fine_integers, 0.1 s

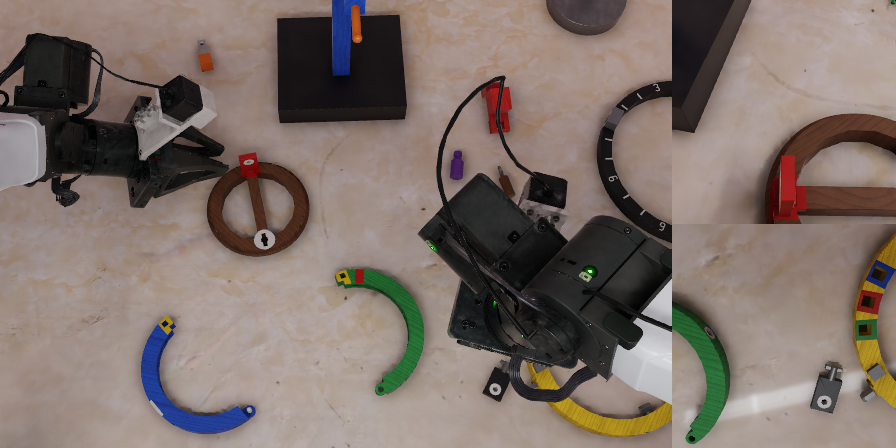R 194 -148 149, 24 0 -97, -25 -97 -6, 34. L 400 134 54, 17 -84 -52, -98 -22 4, 20. Camera -6 -1 845, 39 0 -92, 0 -100 0
19411,-14781,14862,-30654,3954,-3684,3388,39974,13409,5448,18007,-14124,9821,1990

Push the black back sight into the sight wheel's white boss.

18055,-15473,12015,-30494,5686,-1851,3400,39970,13407,5457,17993,-14111,9812,2044
